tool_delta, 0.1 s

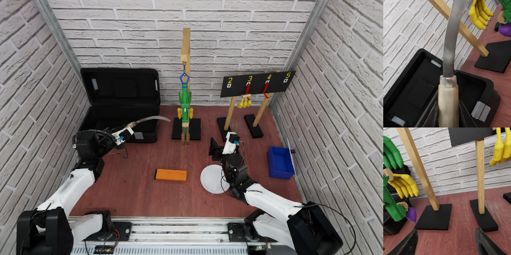R 138 686 469, -16 8 98, 96 24 14, 73. L -273 649 507, 50 13 85, 53 74 -42, 22. Camera 904, 1 79 62, 100 -1 0

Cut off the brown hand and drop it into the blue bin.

R492478488491491499501 L500500500500500500478
